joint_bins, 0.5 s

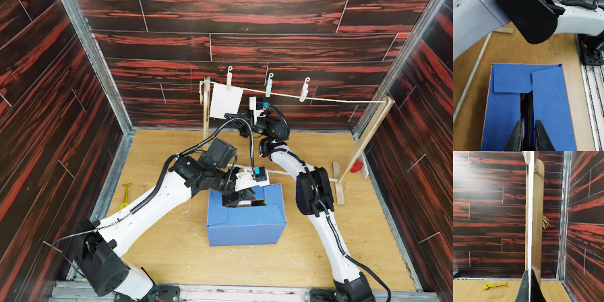R joints 25 157 136 67 -59 40, 522 66 315, 0 92 38, 100 -1 2, 1. L joints -40 87 83 -49 31 38, 241 -11 258, 6 -72 -69, -100 -4 -4, 15. Camera -101 53 893, 63 2 -78, 3 -100 0

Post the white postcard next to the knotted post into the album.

130 148 140 141 135 127 0 128 129 128 128 128 128 46
